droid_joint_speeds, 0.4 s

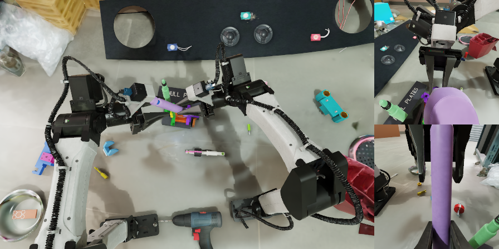R joints 12 96 74 -35 -76 -61, 318 1 262, -7 98 -20, 99 8 8, 22. L joints -4 84 77 -48 68 54, 309 49 313, 14 -94 -30, -99 -14 -1, 39. Camera 87 17 829, 30 -5 -95, -15 -99 0

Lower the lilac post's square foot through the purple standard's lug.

[0.00, 0.00, 0.00, 0.00, 0.01, 0.00, 1.00, -0.07, -0.01, -0.08, 0.14, -0.02, -0.10, 0.59]
